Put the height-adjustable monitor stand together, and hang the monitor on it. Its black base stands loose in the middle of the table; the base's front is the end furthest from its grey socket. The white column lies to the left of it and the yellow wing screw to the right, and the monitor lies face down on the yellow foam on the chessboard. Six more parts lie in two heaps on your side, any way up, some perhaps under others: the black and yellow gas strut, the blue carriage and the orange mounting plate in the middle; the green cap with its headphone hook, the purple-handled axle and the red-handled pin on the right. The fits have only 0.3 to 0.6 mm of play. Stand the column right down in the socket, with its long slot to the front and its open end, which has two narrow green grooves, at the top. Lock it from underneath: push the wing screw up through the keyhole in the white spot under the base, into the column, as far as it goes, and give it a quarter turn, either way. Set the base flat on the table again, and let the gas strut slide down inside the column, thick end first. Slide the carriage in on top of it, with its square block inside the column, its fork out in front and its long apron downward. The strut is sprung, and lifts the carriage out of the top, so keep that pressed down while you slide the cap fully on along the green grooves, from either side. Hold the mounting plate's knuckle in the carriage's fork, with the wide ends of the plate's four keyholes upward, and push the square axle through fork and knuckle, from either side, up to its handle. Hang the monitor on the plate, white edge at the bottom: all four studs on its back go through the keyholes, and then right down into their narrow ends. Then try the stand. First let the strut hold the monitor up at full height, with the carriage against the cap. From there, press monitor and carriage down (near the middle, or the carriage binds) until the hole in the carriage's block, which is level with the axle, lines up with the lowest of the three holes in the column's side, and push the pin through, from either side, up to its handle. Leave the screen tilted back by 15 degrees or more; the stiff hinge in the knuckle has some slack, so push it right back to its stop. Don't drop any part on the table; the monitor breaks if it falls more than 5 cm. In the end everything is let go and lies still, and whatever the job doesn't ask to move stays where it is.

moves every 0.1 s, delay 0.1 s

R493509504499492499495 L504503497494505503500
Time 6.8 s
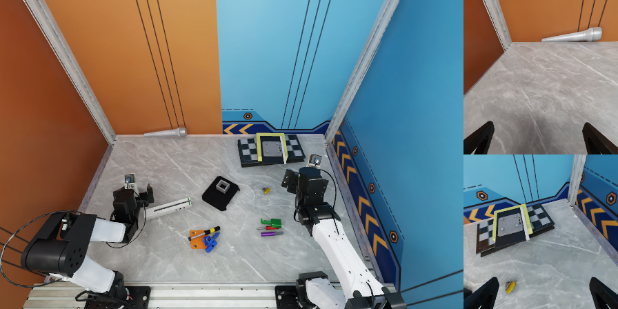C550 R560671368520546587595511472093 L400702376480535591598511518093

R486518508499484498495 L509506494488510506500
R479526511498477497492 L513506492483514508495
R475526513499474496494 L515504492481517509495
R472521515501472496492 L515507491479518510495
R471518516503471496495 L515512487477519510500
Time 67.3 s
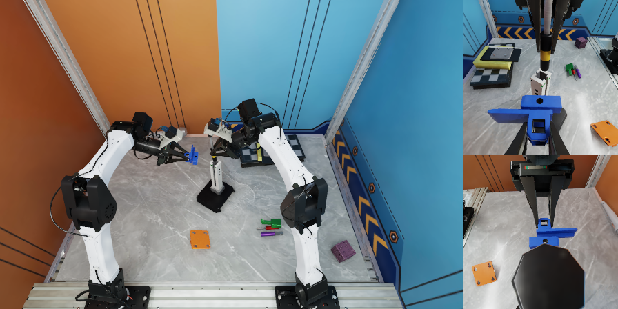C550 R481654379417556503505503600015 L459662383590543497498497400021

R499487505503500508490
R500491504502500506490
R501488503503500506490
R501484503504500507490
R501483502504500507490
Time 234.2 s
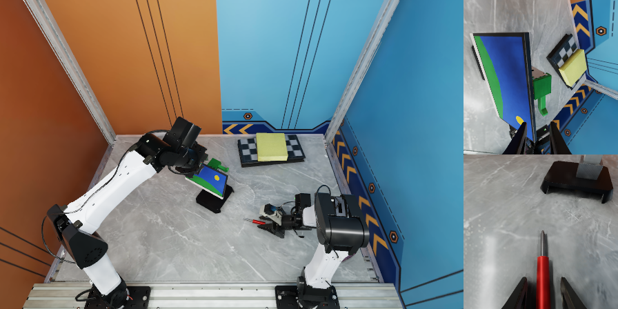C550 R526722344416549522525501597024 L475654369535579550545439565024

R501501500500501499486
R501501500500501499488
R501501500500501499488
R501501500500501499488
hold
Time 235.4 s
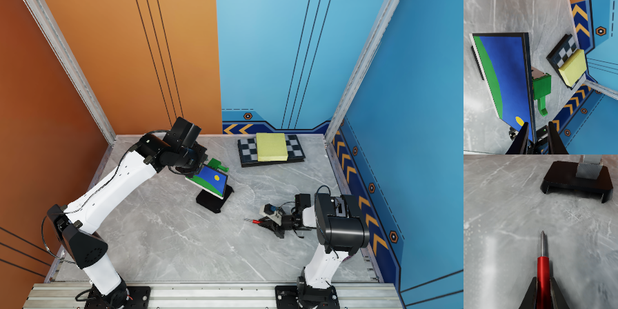C550 R526722344416549522526501596012 L475655369535579551544439565020

R491459518490511504490 L504514507501498499500
R487459525491512506490 L505509507
R485458529491514507490 L505509507
R484458530491515507490 L505508506
R484456531493514506490 L505508506
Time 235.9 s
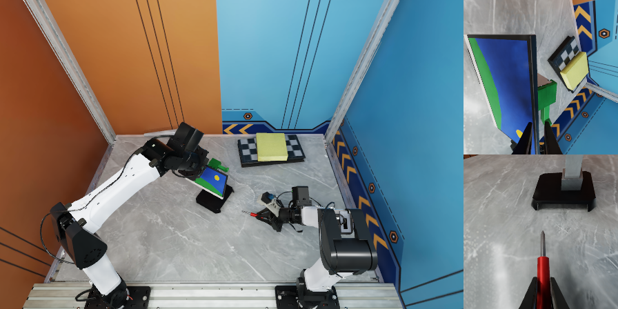C550 R523711347419553525538516591012 L476660371534578552543438566013

R484452534495514506490 L505512507
R484450535496514507490 L505515508
R484453531496513507490 L505516508
R483454529498511506490 L505518508
R484455527501509506490 L505521507
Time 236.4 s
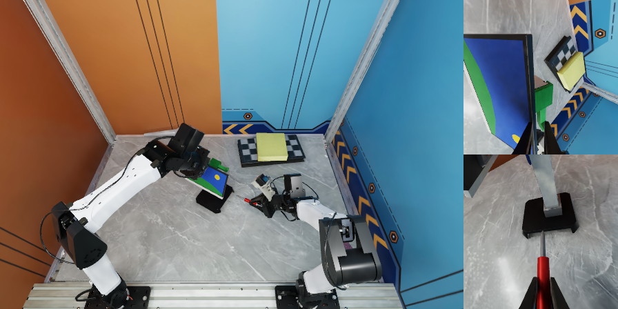C550 R516699356422553532551527581012 L477661373535577554542436564013

R485457524502507505490 L504523506497499502500
R487460521503505505490 L503524505496499502500
R490464518504504505490 L503522505496499502500
R489470515506501504490 L503524505496499502500
R488475513507499503490 L503526505496500503500
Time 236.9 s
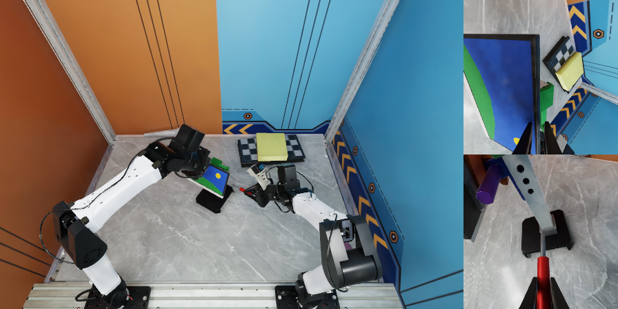C550 R511691362423552536557531576012 L478661374536576555541435563013

R487476513508498503490 L503528505495500503500
R488477514508498503490 L503529504495500503500
R489479514508498503490 L503529504494500504500
R491480514508498503490 L502532503494500504500
R493480512508498504490 L502533502494500504500
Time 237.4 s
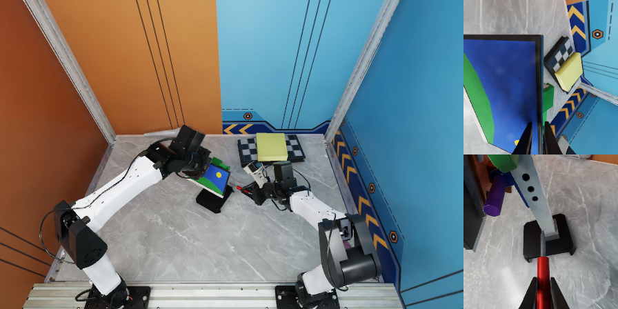C550 R509690363423553536557531576013 L478662374536575555541434563013

R494479512508498504490 L502532501494500504500
R494479512508498504490 L501529501494500504500
R494480511507498504490 L501527501494500504500
R494479511507498504490 L501526501494500504500
R495482509507498503490 L501526501494500504500
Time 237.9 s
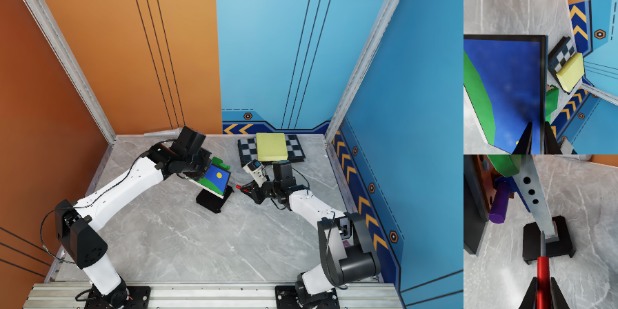C550 R508689364423552537557529577013 L478664375536575555541434563012

R496487504504498503490 L501526501494500504500
R498494500502498502490 L501524501495500503500
R499497499 L500519500496500502500
L501511500
L501502500
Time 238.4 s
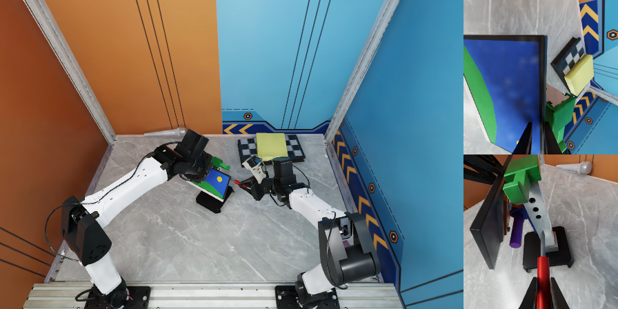C550 R507685366421548538555527579013 L478670375533579552543438566012

L501496500
L501496500
L501496500
L501496500
L501496500
L501496500
L501496500
L501497500
L501496500
L501496500
L501497500
L501497500
L501497500
L501497500
L501497500
L501497500
R496501501498499500490 L501498500
R492501502497498500490 L501499500
R490502504496497501490
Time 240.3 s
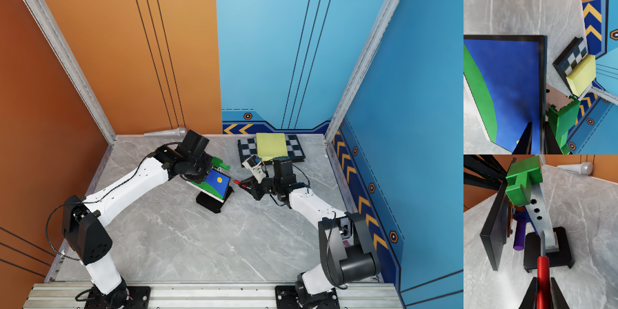C550 R507685366420547538554527580013 L478672375533579551543439567012

R491505500495497500490
R491506499496498500490 L501500500
R491505498497498500490 L501501500
R490504501 L501502500
R490504502 L500503500
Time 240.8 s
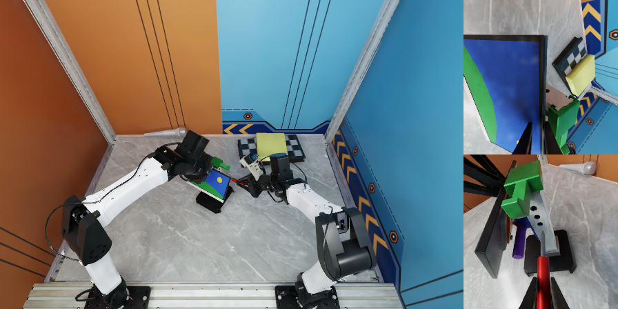C550 R504684368420548535552529580013 L478672375534579551543439567012

R493504502 L500503500
R495504501 L501503500
R497503501 L501503500
R497503500 L500503500
R497503500 L500503500
R497503500 L500503500
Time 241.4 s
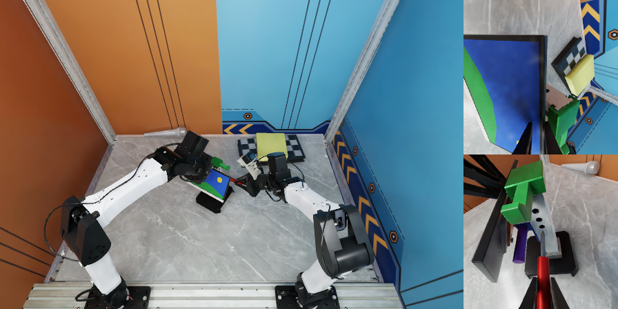C550 R503685368419548534551529581013 L478672375534579552542438566012

R498503501 L500503500
R499502501 L500503500
L500503500
L500503500
L500503500
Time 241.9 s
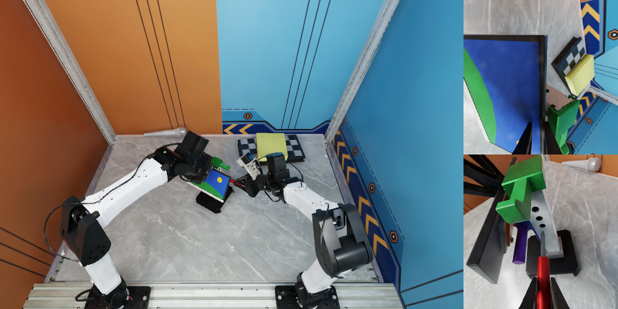C550 R502685368419549533552531580013 L478672375534578552542438566012

L500503500
L500503500
L500503500
L500503500
R498500501 L500503500
R496499503500499500490 L500503500
R494499505 L500502500
R493499506500499501490 L500502500
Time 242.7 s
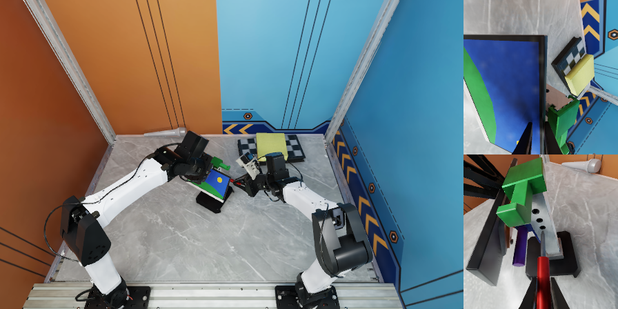C550 R501685369419549533551530580013 L478672375534578552542438566012

R493499506 L500503500
R494499506501500501490 L500503500
R495498506 L500502500
R494498506 L500503500
R493499507502501501490 L500502500
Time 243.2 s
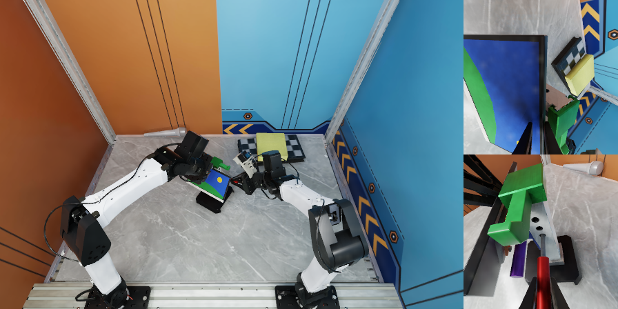C550 R499685371419548533550530581013 L478672375534578552542438566012

R493499507502502502490 L500502500
R493499507 L500502500
R493500507501501501490
R493500506
R493500507
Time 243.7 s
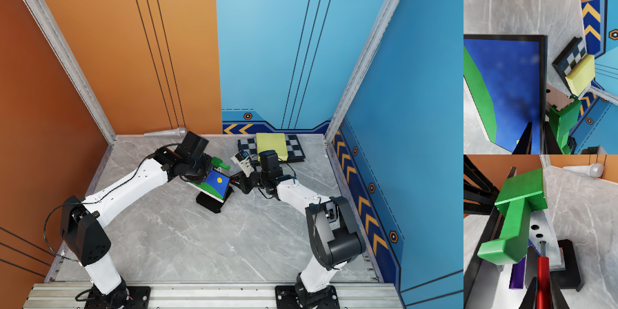C550 R496685372418547534550530581013 L478672375534579552542438566012

R493500506
R493500506
R493500506
R493500507
R493499506
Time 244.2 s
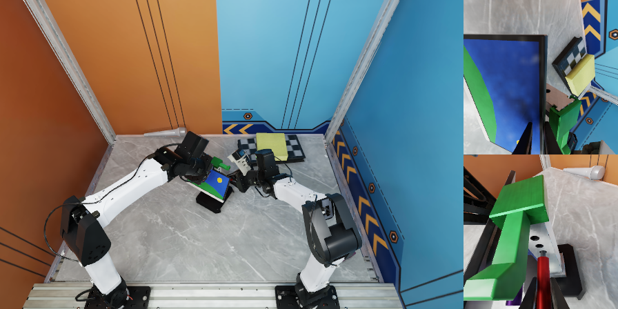C550 R493685374418546534550530581013 L478672375534579552542438566012

R493499506
R493499506
R493499506
R493500505
R500500500500500500490
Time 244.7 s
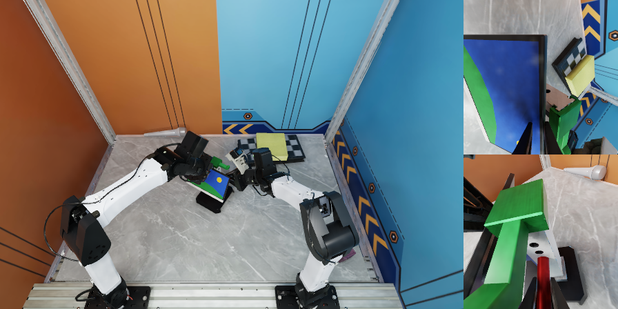C550 R491685375418547534551531581013 L478672375534579552542438567012

hold
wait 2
R500500500500500500514
R501500500500500500513 L501500500
R501500500500500500512 L500499499
L499498499
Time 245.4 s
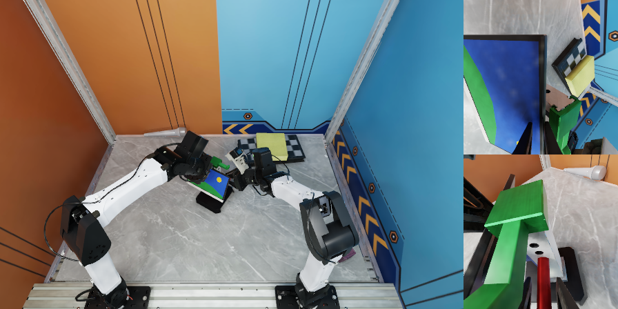C550 R491685375418547534551531581024 L478672375534579552542438567012

R501501499 L499497498499500501500
R501502498 L498495497
R506500495499499500500 L497488496
R510498492 L497481495
R520492488 L494470491
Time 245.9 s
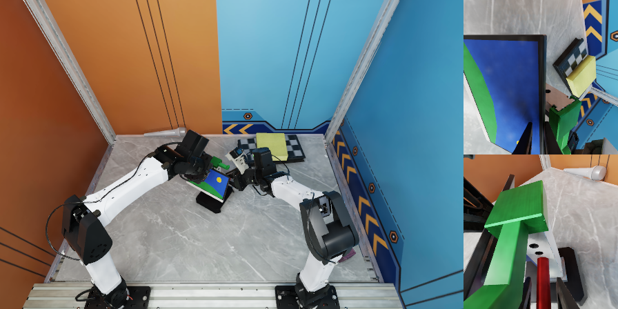C550 R491685375418547534550531581025 L478672375533580551543440567012

R527487484 L491464487
R530484483 L489464485
R534481482 L485461478
R538482479498499499500 L482454473501500499500
R528489480497498499500 L484458476
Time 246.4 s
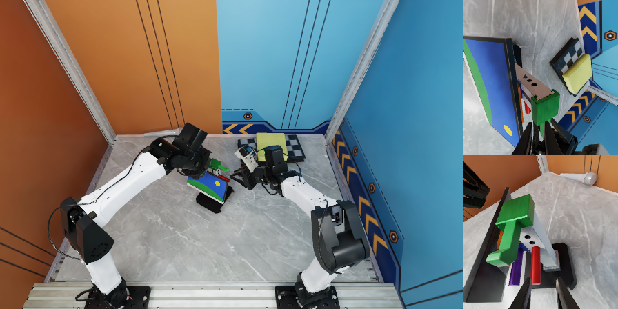C550 R499680373418546535551529581025 L477665374533580550543440568012

R515495483497497500500 L486466479
R504502485497497500500 L490477484
R501504488497497500500 L492483487
R502503490497498500500 L493483488
R502503490497498500500 L494483489
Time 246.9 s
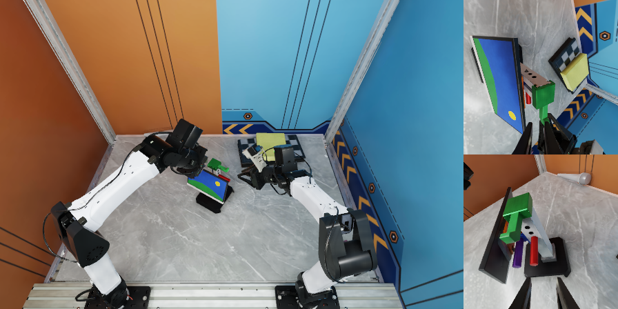C550 R506676371419547536552529580025 L475658371533580550543440568012

R502502492 L495483490
R501500494 L496486494
R500499497 L498492497
hold
L500503501
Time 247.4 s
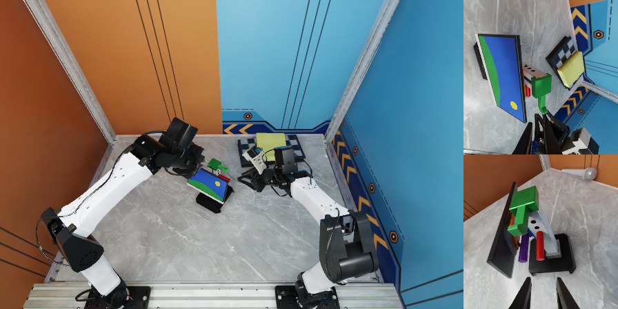C550 R506677368418547533551531581025 L473653368535578552542438566012

L500503502
L500503502
L500503502
L500503502
L500503502
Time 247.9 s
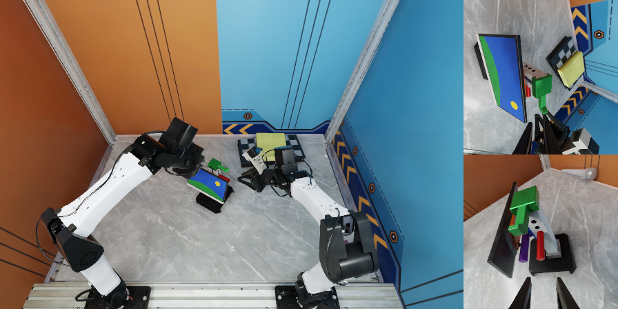C550 R506677368418547533550531581025 L473653368534578552542438566012

L500503502
L500503502
L500503501
L500503501
L500503501
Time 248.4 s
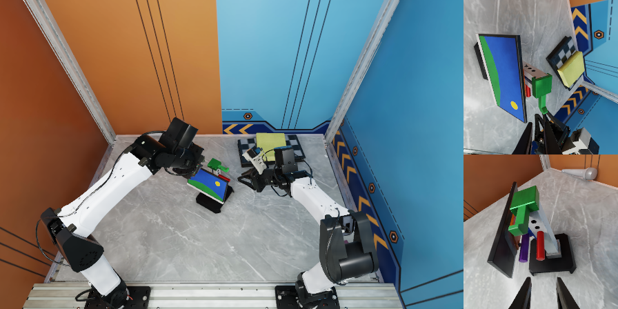C550 R506677368418547533550531581025 L473653368534578552542438566012

L500503501
L500503501
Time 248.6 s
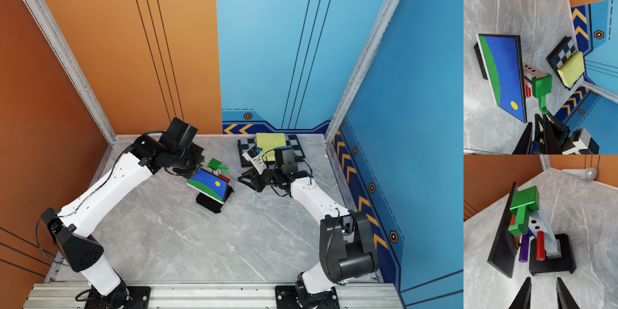C550 R506677368418547533550531581025 L473653368534578552542438566012

done
